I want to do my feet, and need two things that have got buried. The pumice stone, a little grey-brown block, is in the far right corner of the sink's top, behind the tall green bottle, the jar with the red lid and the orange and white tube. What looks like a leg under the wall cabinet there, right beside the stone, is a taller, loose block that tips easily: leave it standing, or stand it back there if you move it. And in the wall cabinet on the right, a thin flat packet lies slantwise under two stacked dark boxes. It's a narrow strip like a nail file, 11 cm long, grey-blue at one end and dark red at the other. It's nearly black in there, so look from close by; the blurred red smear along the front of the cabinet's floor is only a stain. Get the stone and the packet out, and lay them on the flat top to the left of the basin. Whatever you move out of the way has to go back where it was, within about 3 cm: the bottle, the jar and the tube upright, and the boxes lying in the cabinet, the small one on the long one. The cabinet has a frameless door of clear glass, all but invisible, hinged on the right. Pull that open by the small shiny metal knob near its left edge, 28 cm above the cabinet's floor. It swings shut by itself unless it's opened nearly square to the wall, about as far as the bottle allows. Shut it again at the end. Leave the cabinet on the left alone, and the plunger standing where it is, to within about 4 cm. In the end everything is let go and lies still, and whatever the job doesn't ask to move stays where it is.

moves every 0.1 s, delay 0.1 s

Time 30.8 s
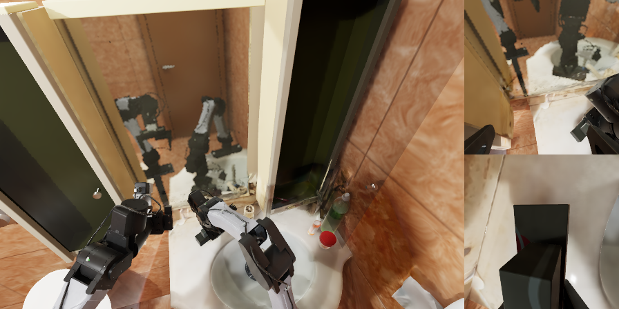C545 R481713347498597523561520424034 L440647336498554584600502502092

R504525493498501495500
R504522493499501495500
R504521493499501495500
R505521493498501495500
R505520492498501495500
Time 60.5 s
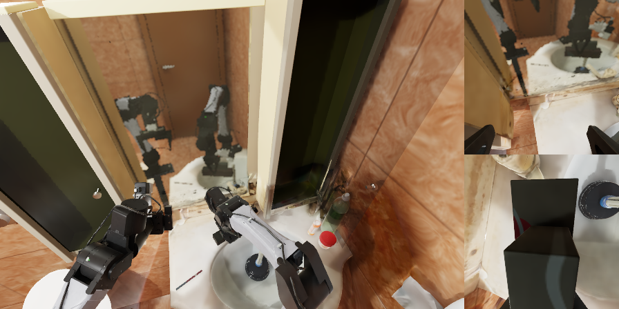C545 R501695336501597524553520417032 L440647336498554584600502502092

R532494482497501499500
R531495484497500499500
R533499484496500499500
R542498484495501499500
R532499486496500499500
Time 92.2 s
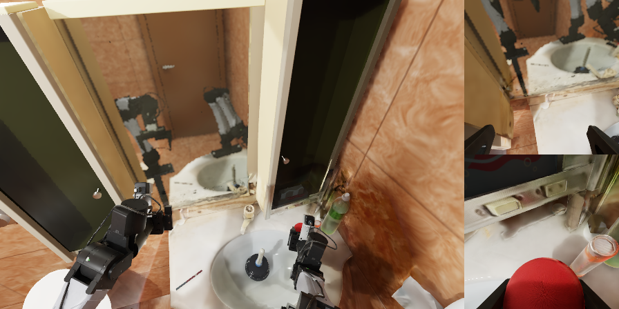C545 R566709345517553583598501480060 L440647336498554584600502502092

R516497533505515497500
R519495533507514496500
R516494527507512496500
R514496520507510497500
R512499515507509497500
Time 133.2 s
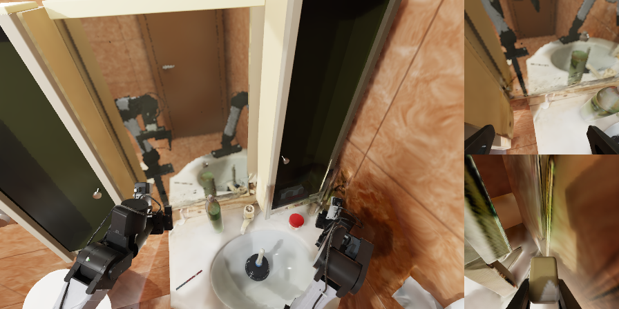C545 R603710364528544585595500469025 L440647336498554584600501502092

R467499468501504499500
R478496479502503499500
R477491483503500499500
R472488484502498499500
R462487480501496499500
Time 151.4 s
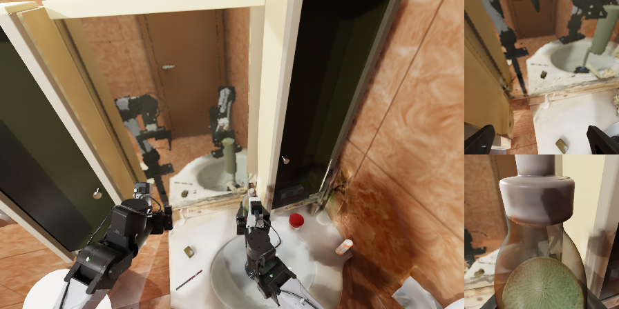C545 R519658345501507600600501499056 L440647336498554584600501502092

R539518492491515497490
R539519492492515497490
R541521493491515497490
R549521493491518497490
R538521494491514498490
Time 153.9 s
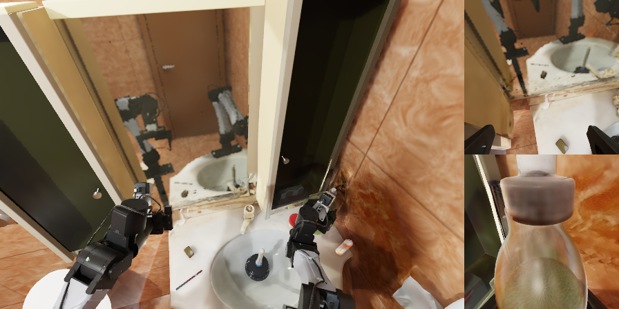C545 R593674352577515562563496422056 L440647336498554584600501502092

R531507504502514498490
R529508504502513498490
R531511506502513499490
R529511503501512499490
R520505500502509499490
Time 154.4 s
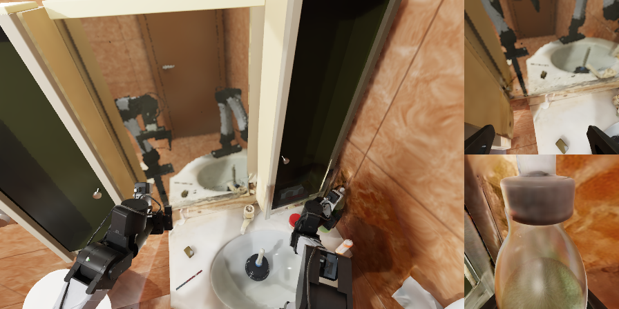C545 R603681356584514552553495415056 L440647336498554584600501502092

R513505499502507499490
R509507499501506499490
R508511499500505500490
R507514499499504501490
R507514498499504501490
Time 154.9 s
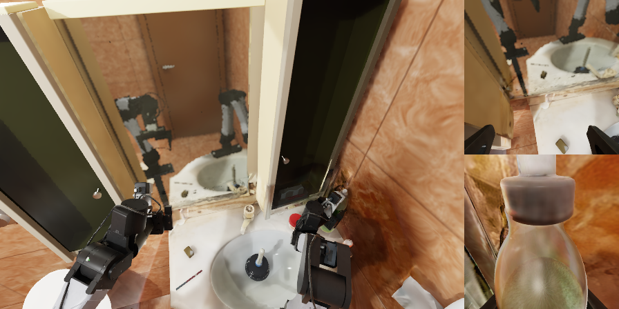C545 R605683356586512550550497414056 L440647336498554584600501502092

R506513497499504501490
R506515496498504501490
R506516496498504501490
R505516495497504501490
R505515494497504502490
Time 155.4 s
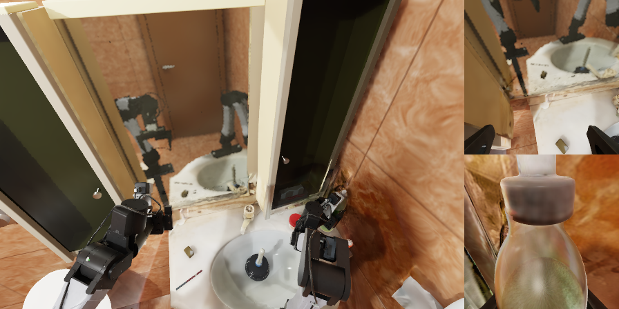C545 R605685357586510550550498413056 L440647336498554584600501502092

R505513493497504502490
R504512493496504502490
R504513493496504502490
R504513493496504502490
R504513494496503502490
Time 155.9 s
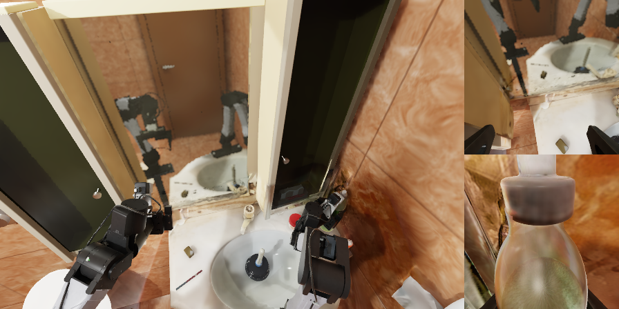C545 R606685357587510548549498413056 L440647336498554584600501502092

R503511495497502502490
R501508497497501502490
R499507499
R498506499
R498506500
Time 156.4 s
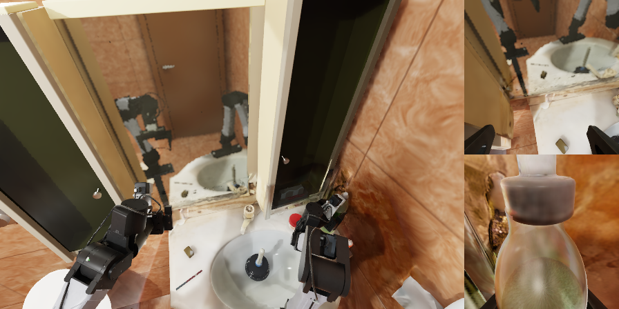C545 R607686356588511546547498412056 L440647336498554584600501502092

R498505500
R498505500
R498505500
R499505500
R499505500
R499505500
R499505500
R499505500
R499505500
R499505500498500500506
R500504499
R500504499498500500509
R500504499
R499504499498500500514
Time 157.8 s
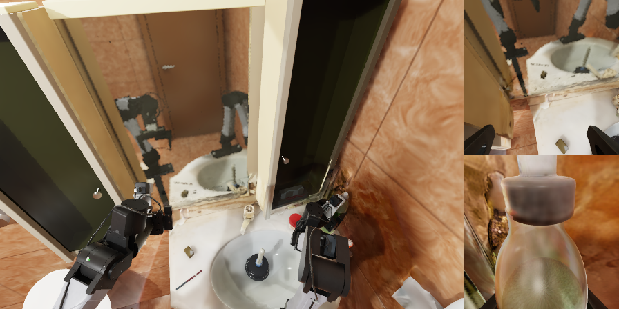C545 R607686356588511546547498412057 L440647336498554584600501502092

R499503500
R500502499499500500505
R500499499
R500498500500500500520
R500498500501500500521
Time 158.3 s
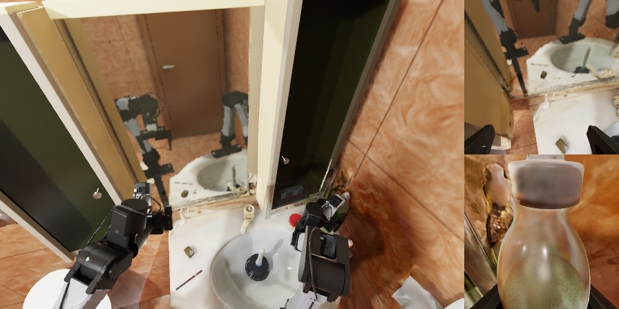C545 R607688356588513546547496412077 L440647336498554584600501502092

R500498500501500500511
R500498500
R500497500
R500498500
R490496495
R480494491
R470491483
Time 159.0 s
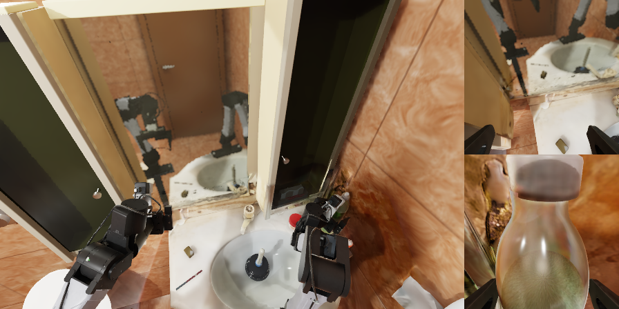C545 R605688354588514546547495412088 L440647336498554584600501502092

R464488480501500501500
R465490476
R479503470498499506482
R494518463495498511482
R503527461492496514490
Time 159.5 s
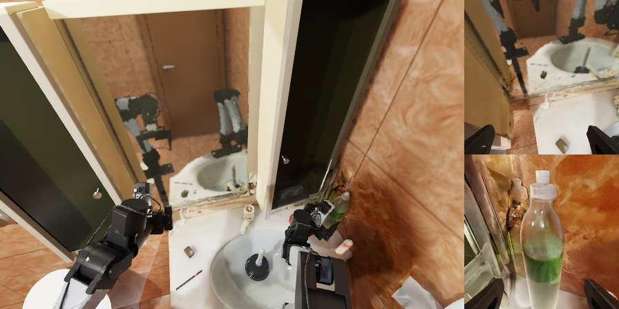C545 R594685343587515548549496413071 L440647336498554584600501502092

R508533465492493517482
R506536473492490518482
R504536479492488517491
R499530489494488515500
R497525494495488513500
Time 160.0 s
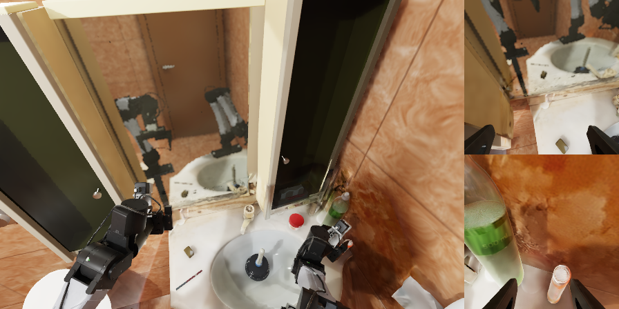C545 R601693329582533547551495414053 L440647336498554584600501502092

R497521496496489511500
R498518495497491509500
R497515496497491508500
R497511498498492506500
R497508499499492505500
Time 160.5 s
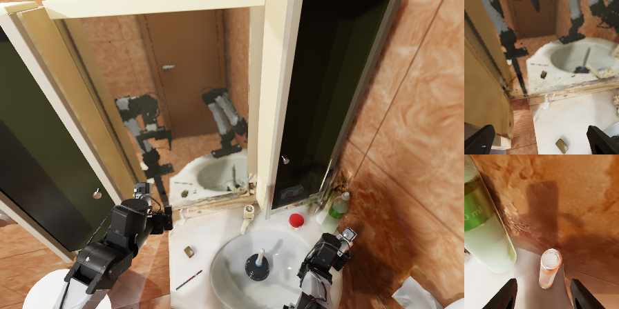C545 R603699325575543549556497417053 L440647336498554584600501502092

R497508499499493505500
R498507498499493505500
R498507498499494504500
R497504501500494503500
R496503503500495502500
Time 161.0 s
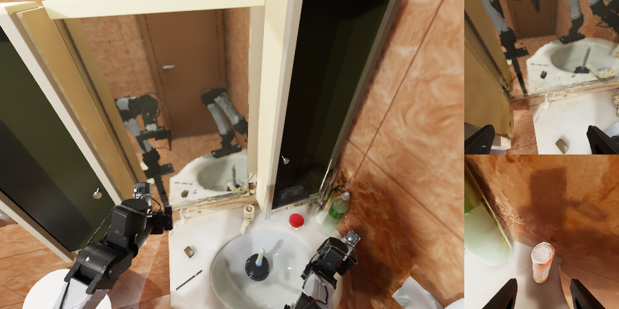C545 R604702323572548550558498419053 L440647336498554584600501502092

R495501504501495502500
R496501503501496501500
R497500503501497501500
R497500503501497501500
R498499503
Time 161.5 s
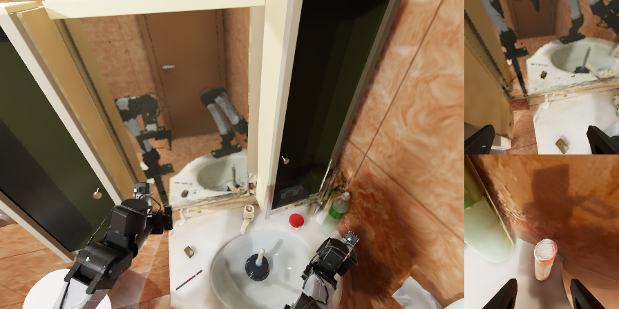C545 R603702323570549552560498420053 L440647336498554584600501502092

R499499502
hold
hold
hold
R508504503
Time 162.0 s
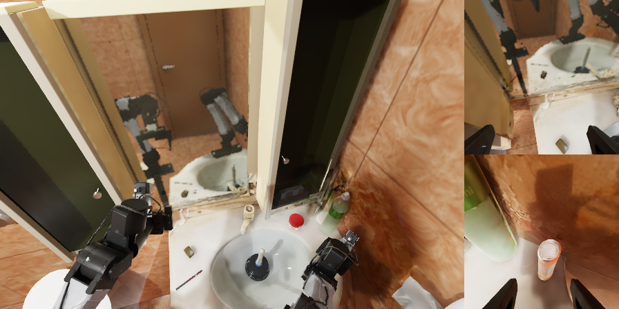C545 R602702324569549554562499421053 L440647336498554584600501502092

R516508506500501499500
R524512512
R529507519503501497500
R526492520506501494500
R527483522508500492500
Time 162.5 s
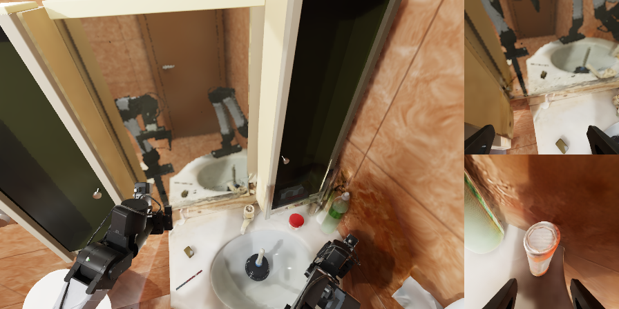C545 R606714324566557549561497421053 L440647336498554584600501502092

R525482522508500491500
R521486518506500493494
R516487514505500494494
R512484511506500494488
R511485510505500495488
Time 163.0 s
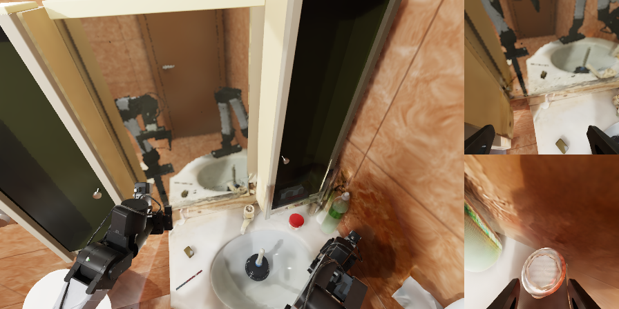C545 R610712327568553551561498421044 L440647336498554584600501502092

R510487509504500495488
R510489508504501496488
R508490507503501497488
R505494504502501498488
R502496501502501498488
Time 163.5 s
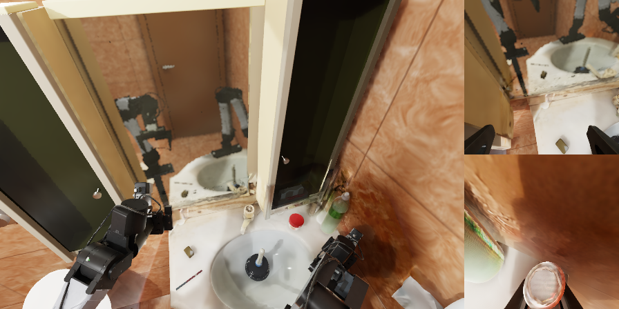C545 R612710329569550552561499421027 L440647336498554584600501502092

R501498500501500499488
R500496499501500499494
R499494499500500500494
R498485499500500500494
R498476498500500500504
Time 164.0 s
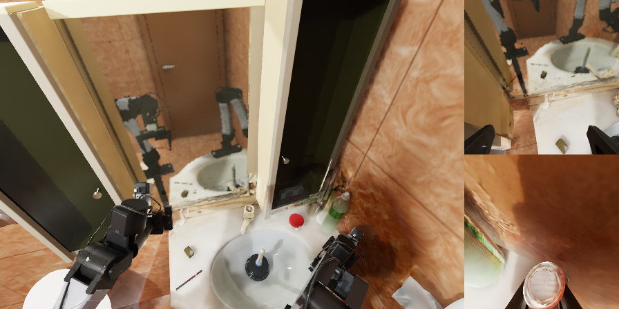C545 R612709329570548553561499421026 L440647336498554584600501502092

R498479498
R497490497
R495505495497500504500
R494509495496500505500
R495506496497501503500
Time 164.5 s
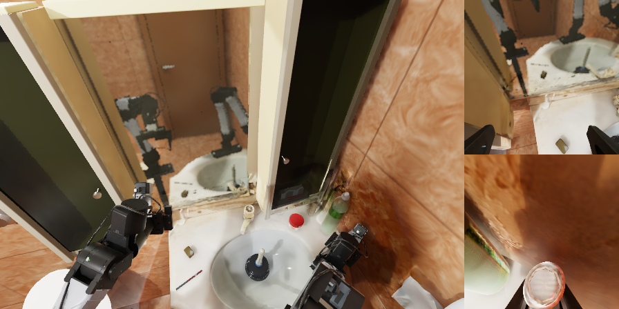C545 R613702330571546554561499421026 L440647336498554584600501502092

R496504496498500503500
R497502497
R498500498
hold
hold
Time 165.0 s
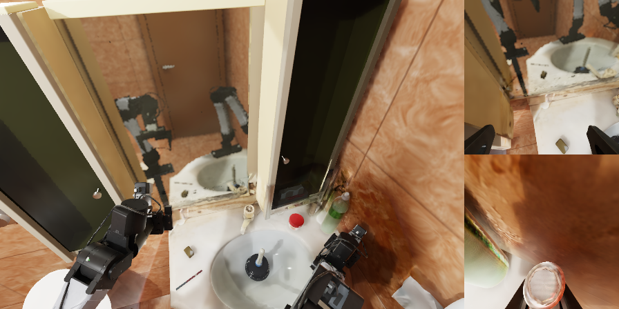C545 R612703329570548553561499421026 L440647336498554584600501502092

hold
hold
hold
R488497508500495500500
R476496516500490500500
R466496523500485500500
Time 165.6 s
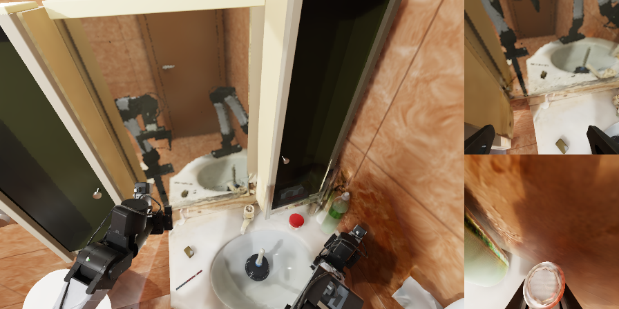C545 R611702330569548554562499422026 L440647336498554584600501502092

R458500528500482501500
R456506526498481502500
R457512527497481503500
R461516526496482503500
R466518524496484502500
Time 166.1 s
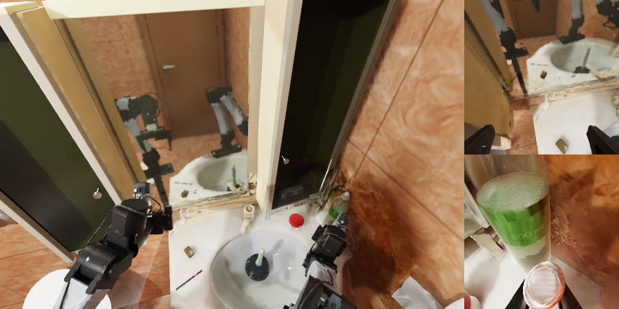C545 R596698342555545570578502438026 L440647336498554584600501502092

R472519521496486502500
R482515514497491501500
R488514511499493500500
R492513510500495499500
R492515511500495499500
